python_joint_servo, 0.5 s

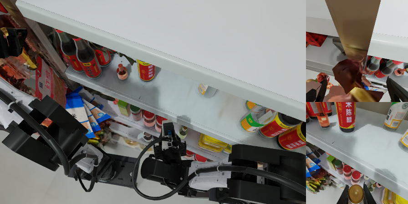R joints 88 102 29 15 61 51, 156 52 398, 88 24 -42, 28 -96 4, 20. L joints 64 90 96 -61 50 49, 277 500 684, 84 0 -54, -2 -100 -3, 92. Camera -56 65 1176, 37 6 -93, 15 -99 0
right.servo_j([1.537, 1.772, 0.501, 0.257, 1.058, 0.893])
right.gripper.move(0.020)
left.servo_j([1.112, 1.578, 1.675, -1.071, 0.865, 0.861])
left.gripper.move(0.092)

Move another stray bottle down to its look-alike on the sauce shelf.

right.servo_j([1.598, 2.107, 0.420, 0.535, 1.132, 1.079])
right.gripper.move(0.000)
